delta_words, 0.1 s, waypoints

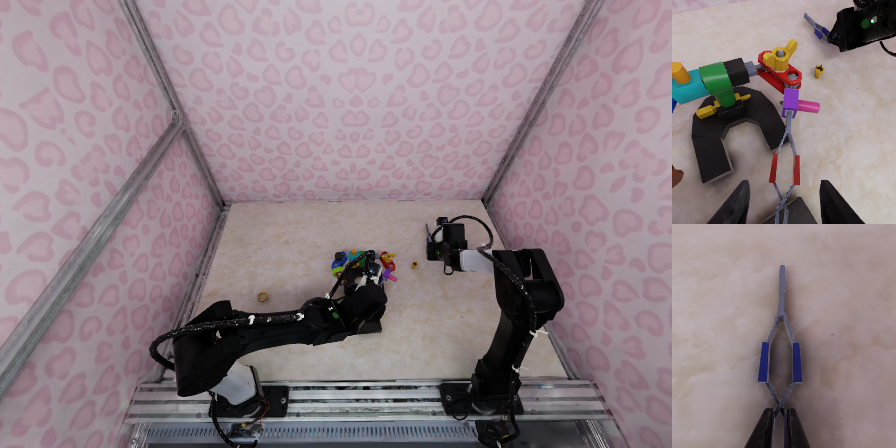R 353 841 611, 1 72 69, 100 0 -1, 10. L 96 733 378, 41 58 70, 89 -8 -45, 47. Camera 872, -1 75 66, 100 1 0

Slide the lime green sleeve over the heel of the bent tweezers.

R left 17 up 59 near 11 tipaway 1 close 10 L left 14 up 16 away 7 tipnear 7 ccw 2 tipright 7 open 1
